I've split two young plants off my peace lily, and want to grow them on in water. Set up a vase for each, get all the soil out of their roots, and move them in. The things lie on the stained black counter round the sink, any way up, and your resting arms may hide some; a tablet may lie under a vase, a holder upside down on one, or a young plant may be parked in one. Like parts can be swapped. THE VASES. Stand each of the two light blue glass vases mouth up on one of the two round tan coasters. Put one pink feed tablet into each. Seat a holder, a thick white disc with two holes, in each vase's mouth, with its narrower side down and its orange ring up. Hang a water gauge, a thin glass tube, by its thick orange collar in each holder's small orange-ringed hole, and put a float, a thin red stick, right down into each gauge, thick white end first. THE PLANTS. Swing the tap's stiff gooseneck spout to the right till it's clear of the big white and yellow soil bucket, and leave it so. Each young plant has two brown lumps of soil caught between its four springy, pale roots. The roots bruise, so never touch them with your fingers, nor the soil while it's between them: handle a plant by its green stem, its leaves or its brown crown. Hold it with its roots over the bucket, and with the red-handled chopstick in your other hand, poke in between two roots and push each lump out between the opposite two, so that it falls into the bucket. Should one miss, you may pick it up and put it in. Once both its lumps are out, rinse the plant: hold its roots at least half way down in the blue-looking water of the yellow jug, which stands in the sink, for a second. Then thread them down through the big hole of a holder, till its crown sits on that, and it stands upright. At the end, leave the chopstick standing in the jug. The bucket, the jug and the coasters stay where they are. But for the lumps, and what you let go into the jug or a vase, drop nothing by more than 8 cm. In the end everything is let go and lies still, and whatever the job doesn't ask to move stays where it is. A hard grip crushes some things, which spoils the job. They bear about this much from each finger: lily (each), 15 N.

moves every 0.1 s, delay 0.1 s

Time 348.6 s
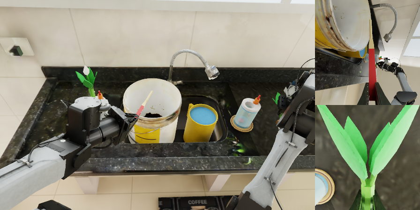C546 R643655394508595529595501469016 L488617352562535570531407519010

R477431508513496500500 L497483499511506510491
R471434507513495501500 L498482499511506510491
R465440505512494504500 L497483499510506510491
R461445504512494506500 L497483500510506511491
R470457502510495505500 L498482502510505507491
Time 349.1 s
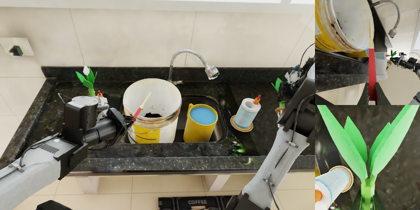C546 R635638397504592540597507476016 L486618349561540568546412511010

R469456501510496505500 L498482502510505507491
R466454501510495506500 L497484501509505508491
R461450502511494507500 L497484499509505510491
R469454502511496505500 L498482501509504507491
R467454501511495505500 L498482502509504507491
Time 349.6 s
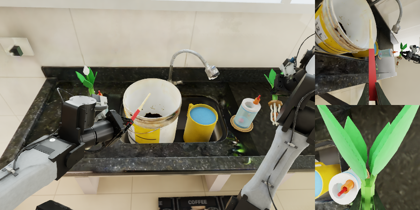C546 R623629399494588547597516483016 L485618347560544567557418503010

R464456500511495506500 L496484502509504508491
R458453501512494508500 L495485501509504510491
R466458501511495506500 L496483503509503507491
R465457501512495506500 L496483503509503508491
R462458500513495507500 L495484502509503509491
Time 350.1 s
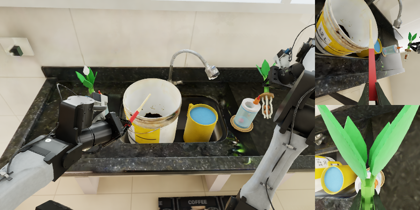C546 R612620401483583553597525492016 L483618345559547566565425496010

R456457500513494508500 L494485501510503511491
R464461499511495507500 L496484503509502508491
R463461499512494507500 L496484503509503508491
R461463499512494508500 L496485502509504509491
R454462498513493510500 L496485500509505510491
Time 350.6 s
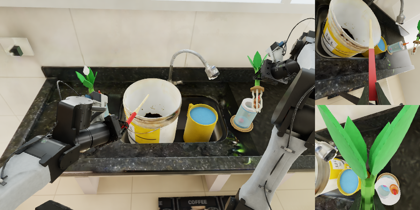C546 R600613403473575560595532501016 L481619344555550566574433489010

R462465498511494508500 L497484502508503507491
R461465496511494508500 L497484503509503508491
R459466497512494509500 L496485502509503509491
R452466496512492510500 L494485500509504511491
R461469494510494509500 L496484502508503508491
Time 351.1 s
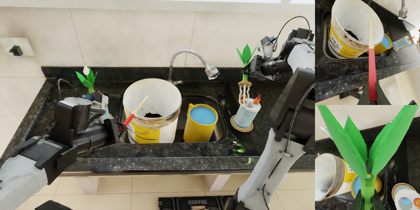C546 R586608405462566565591540513016 L479619342552554566581443482010

R461470494510494509500 L497484502509503508491
R459471495511494510500 L496485501509503509491
R451471495511492511500 L495486500509504510491
R461474492508493510500 L498486501508503508491
R462475491508493510500 L498486501508504508491
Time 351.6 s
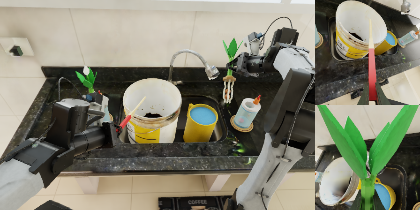C546 R571604407450554568585546526016 L477619340548556568586455476010

R460475492510493510500 L497486500508504509491
R452476492511492511500 L496486500508504511491
R462478489507493510500 L498485502508503508491
R463481488506493511500 L497485502508503508491
R462482491508493511500 L496486500508503509491
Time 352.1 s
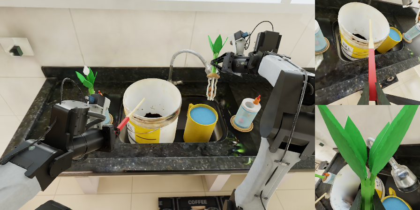C546 R556602409440540569578550539016 L475620339544558569589467470010

R453483491509492511500 L496486499508504510491
R463484488505493509500 L498486501507503508491
R466487488505493510500 L497487502507503508491
R466487491508493510500 L497488501508504509491
R458492492508492511500 L496489501509504511491
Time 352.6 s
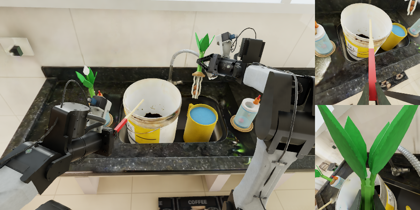C546 R542601411431525568569550552016 L473620338540559570591479465010

R467498490502493509500 L498490501507503508491
R469507493499494509500 L499496503505503507491
R469514497501494510500 L499500505504502507491
R462518498502493511500 L500505505504503508491
R472518495497494508500 L501505505503502506491
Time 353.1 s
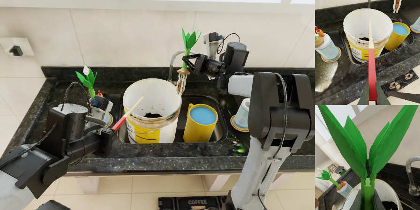C546 R527600411422507563558547567016 L472618338537557573591491460010

R474518496497495508500 L501511506502502505491
R472513498502495508500 L503514509502501504491
R466516499503494509500 L503517509501501505491
R474519498498495507500 L502514506499501504491
R480515499497497506500 L502511506
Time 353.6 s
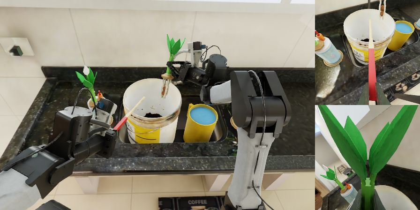C546 R513607411416496554546547575016 L473622340536557574591498458010

R485505500500498506500 L503508507
R485502501502498506500 L503510506
R486501502501499505500 L502510505
R490497504502500504500 L502508504
R492490504504501504500 L502505504
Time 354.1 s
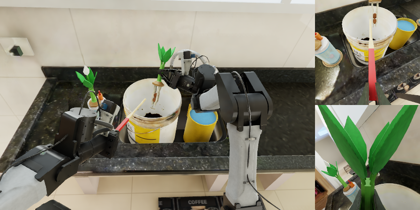C546 R506614410413492549539550578016 L474625342535557574591499458010

R494489505504501504500 L502505504
R494491505503501504500 L502505504
R494492505503501504500 L502506504
R494492504503501504500 L501506503
R497490504502501503500 L501504503
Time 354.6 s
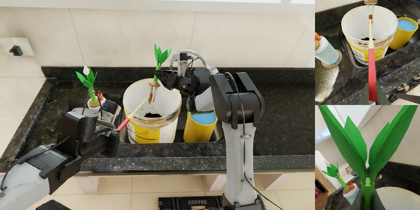C546 R502616410412488547536548580016 L474627343535557574591499458010

R500489503501502502500 L501503502
R502487503502502502500 L501502502
R502487503502502502500 L501501502
R502487503502502502500 L501501502
R502487503502502502500 L501502501
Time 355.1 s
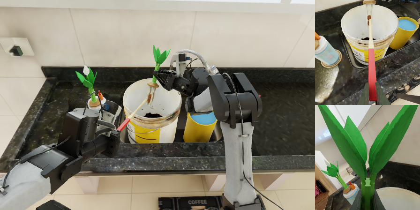C546 R501616410412487546535549580016 L474627344535557574591499458010

R502488503502502502500
R501490502
R501491501
R500493500
R500494499
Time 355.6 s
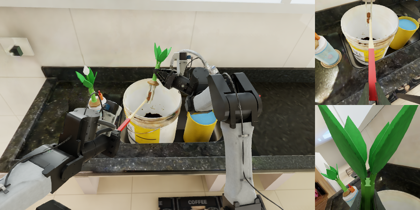C546 R502615412413485548535549580016 L474627344535557574591499458010

R500495499
R500495499
R500495499
R500495499
R500495499
R500495499
R500496499
R500496499
R500497499
hold
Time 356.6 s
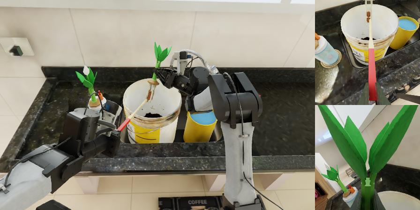C546 R502614411413485548536548580016 L474628344535557574591499458010

hold
hold
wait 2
L501501504
L502503508
L501504506
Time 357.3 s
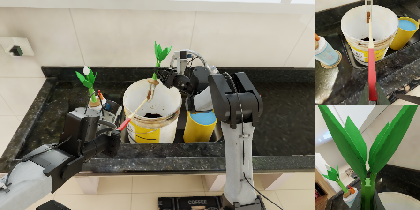C546 R502613411413485548535548580016 L475628345535557574591499458010

L501504505
L501503506500499500491
L501502507
L501504507
L501503508
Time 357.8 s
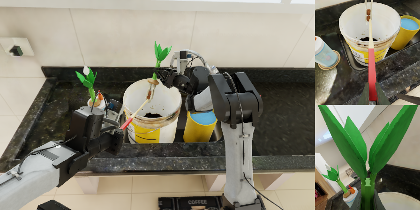C546 R502613411413485548535548580016 L476630347535558573591499458010

L501503508
L500501505
L499499503
L498497502
L498497502
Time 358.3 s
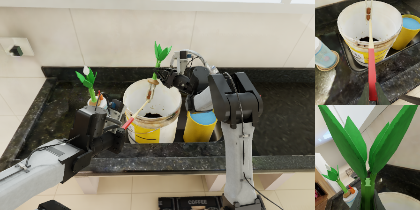C546 R502613411413485548535548580016 L477632349535559573591499458010

L499497502
L498497502
L499497502
L500497502
L500497501
L500497501
L501497501
L501497501
L501498501
L501497501
L501497501503500499491
L500497501506500498491
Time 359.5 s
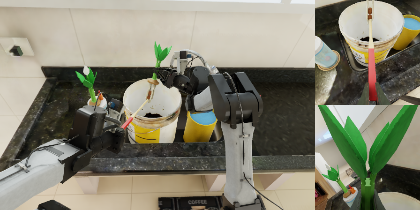C546 R502613411413485547535548580016 L476631349534558574591499459010

L500499500504500498491
L498507496
L498510495
L497510495
L497511495
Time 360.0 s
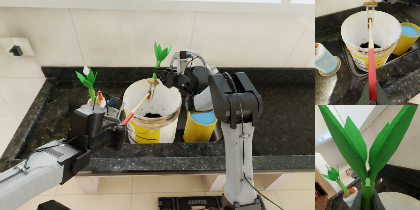C546 R502613411413485547535548580016 L477629351536553577591499459010

L498507496
L499503498
hold
hold
hold
